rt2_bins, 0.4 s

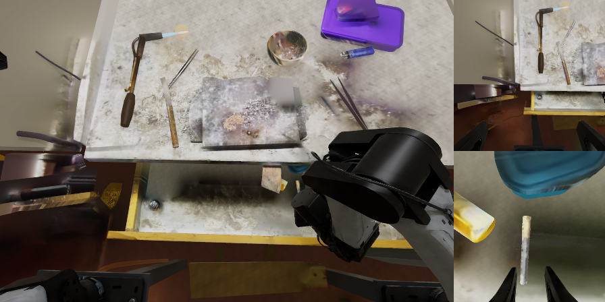R 222 -155 -204, 51 4 -86, 10 -99 1, 32. L 269 354 315, 46 0 -89, 1 -100 1, 95. Camera 94 54 514, 36 3 -93, 3 -100 -2

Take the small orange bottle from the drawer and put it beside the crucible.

0 132 140 129 129 111 180 106 128 128 128 128 128 128 0
